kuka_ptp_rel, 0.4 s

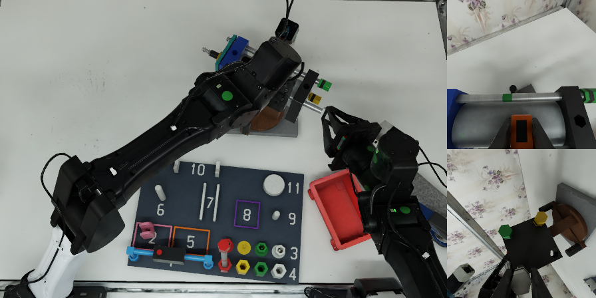R joints 4 60 27 12 -19 105, 337 -227 187, 86 38 -33, -43 22 -88, 18. L joints -49 128 123 -40 -15 -15, 419 -125 205, 65 -36 -68, -48 -88 1, 19. Camera -23 -23 990, 34 0 -94, 1 -100 1

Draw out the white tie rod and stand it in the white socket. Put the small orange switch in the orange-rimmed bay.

R: PTP_REL {A1 -0.89, A2 -0.89, A3 -2.33, A4 3.43, A5 -0.36, A6 -1.79}
R: GRIP(0.5)
L: GRIP(0.0)
